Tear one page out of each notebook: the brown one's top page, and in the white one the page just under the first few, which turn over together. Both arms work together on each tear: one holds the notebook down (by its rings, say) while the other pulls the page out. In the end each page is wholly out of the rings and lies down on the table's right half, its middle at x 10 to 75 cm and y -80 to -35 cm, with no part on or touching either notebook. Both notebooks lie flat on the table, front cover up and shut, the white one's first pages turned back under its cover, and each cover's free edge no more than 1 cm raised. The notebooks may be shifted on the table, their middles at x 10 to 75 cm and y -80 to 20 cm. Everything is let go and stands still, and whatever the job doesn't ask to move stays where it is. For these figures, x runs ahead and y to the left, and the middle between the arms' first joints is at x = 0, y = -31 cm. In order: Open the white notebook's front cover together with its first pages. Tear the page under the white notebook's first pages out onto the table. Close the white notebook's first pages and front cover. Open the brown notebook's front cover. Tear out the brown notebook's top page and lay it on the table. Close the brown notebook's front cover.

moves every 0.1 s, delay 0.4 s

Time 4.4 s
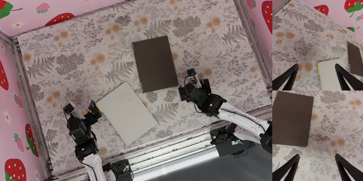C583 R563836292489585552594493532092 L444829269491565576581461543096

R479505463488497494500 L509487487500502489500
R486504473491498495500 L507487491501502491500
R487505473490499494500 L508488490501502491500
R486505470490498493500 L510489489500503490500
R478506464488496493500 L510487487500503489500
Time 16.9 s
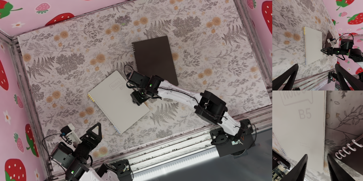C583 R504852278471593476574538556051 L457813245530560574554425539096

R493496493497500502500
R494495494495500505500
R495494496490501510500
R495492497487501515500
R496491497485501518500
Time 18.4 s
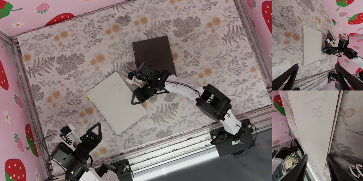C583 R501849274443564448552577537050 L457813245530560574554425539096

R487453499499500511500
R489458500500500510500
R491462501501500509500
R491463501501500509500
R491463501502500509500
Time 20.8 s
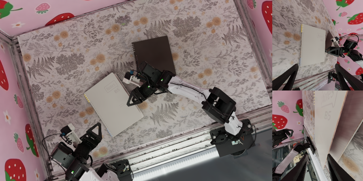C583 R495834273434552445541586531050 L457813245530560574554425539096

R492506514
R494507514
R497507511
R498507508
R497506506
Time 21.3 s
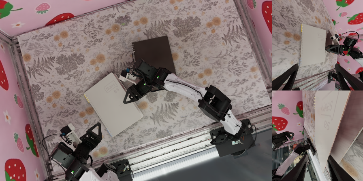C583 R491834276434552445541586532050 L457813245530560574554425539096

R495506507
R497506506
R497507505
R496507504
R496507504
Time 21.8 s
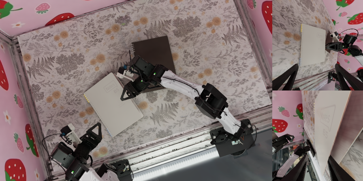C583 R488835279435552445541585532050 L457813245530560574554425539096

R498506503
R501506502
R502505502
R502505503
R502505503
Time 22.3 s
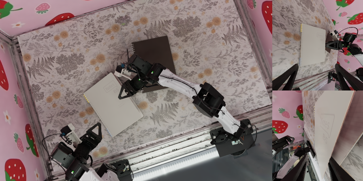C583 R486835280435552445541585532050 L457813245530560574554425539096

R501505501
R501504500
R501502500
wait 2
R497492498500506503500 L500500499502498501500
R493483497501512506500 L498500499503497502500
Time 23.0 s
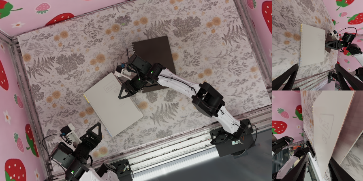C583 R486837281435552445542585532050 L457813245530560574554425539096

R490473495502518508500 L497500498504496502500
R482453499505522513500 L497502496504496502500
R469437497507518514500 L498503496504496501500
R462432495507513513500 L499503497504497501500
R465442496506510510500 L501502498504499500500
R465450493505509507500 L501501499505499500500
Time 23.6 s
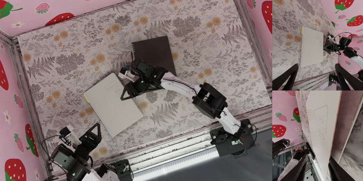C583 R487838278428551454546586523050 L455813244524559577555426540096

R466453491505508505500 L501501499505499500500
R464454489505508504500 L501502499505499501500
R463461485504508503500 L502501500504501501500
R463476484502508501500 L503502501503502500500
R464490485501508498500 L503502501502502499500
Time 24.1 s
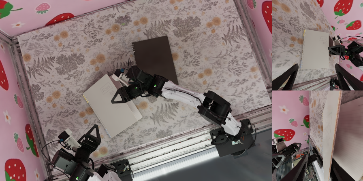C583 R474822273421547461540588525050 L454812243518557580555426540096

R463499484499509498500 L503502501502502499500
R462501483499509499500 L503502501
R463499483499509500500 L503502501
R462499483499509501495 L502502501
R461501483499509502495
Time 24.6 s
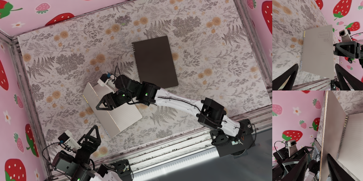C583 R461812266418544464536589527050 L454812243517556581555426539096

R469503489500508501500
R476505492500507500500
R482505495500507499500
R497503503504506493508 L499501499500500499500
R511504508509505487508 L498501498501500498500
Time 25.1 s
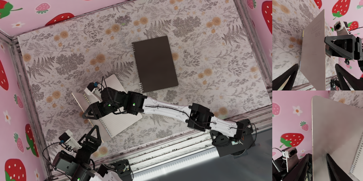C583 R446813256416542466535590525046 L454812243518554582555425537096

R528508513512504482513 L496503496502500497500
R538514516514503480509 L496504495502500497500
R536516515512503482500 L499503495501501497500
R539508514513503484509 L499508495499502502479
R541498516515502486509 L499514494496502506479
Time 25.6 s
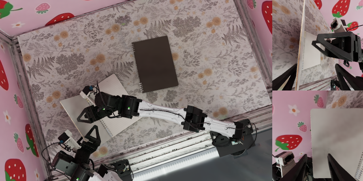C583 R447816255421553470545584529060 L452813243518553583554424537096

R535490515514502490500 L499514495495501506490
R534493515515502489508 L493517492493500508475
R535502514515502487508 L488519490492500510475
R532505512514502488505 L489517491493500509487
R534511512514502487509 L487519489494500507475
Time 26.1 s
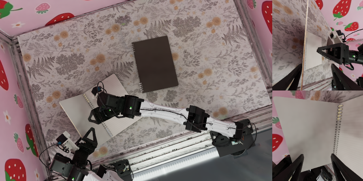C583 R460826257436573476563568539072 L451817241518555582556426537070

R534512512515502486509 L485519488495500506475
R528505512514502489500 L487516489495500505488
R528505510515501488509 L488516489497501503481
R531509508516501487509 L488516489499502502481
R528507506515501488500 L490514490499501500491
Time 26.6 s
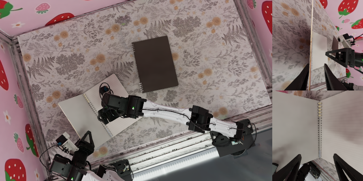C583 R470835260450585483573551546087 L447822239513560579561432541027

R530511507512501492500 L493512492502502497495
R530510509509501498500 L495511493504502494500
R525506510507501501500 L495511492503502495500
R507495512507502505500 L493514491505502492500
R498493511507502505500 L491518489507502490500
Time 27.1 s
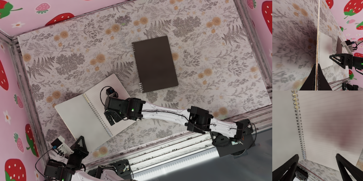C583 R480845261466594493579533552095 L441828235514560579560431542004

R497496511506503504500 L489521489508503488497
R499498509505503503500 L490520490508503490497
R500500507505502502500 L493515491505504493497
R501501507504502502500 L495513492504504495497
R501502507504502501500 L496511493503504497497
